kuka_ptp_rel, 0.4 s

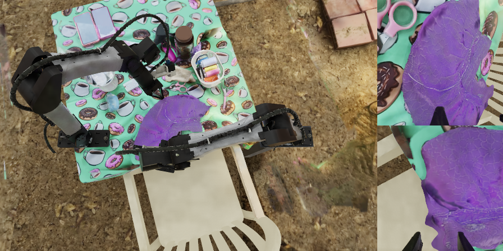R joints 102 124 100 -48 8 22, -81 83 69, 7 32 -94, 98 -19 1, 37. L joints -48 101 64 -45 34 3, 151 91 76, -34 -46 -82, -70 -46 55, 0. Camera -160 -15 879, 24 0 -97, -1 -100 0

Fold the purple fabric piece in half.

R: PTP_REL {A1 0.16, A2 0.44, A3 0.47, A4 -0.06, A5 0.05, A6 0.15}
R: GRIP(36.9)
L: PTP_REL {A1 -0.11, A2 0.30, A3 -0.12, A4 0.45, A5 0.10, A6 -0.34}
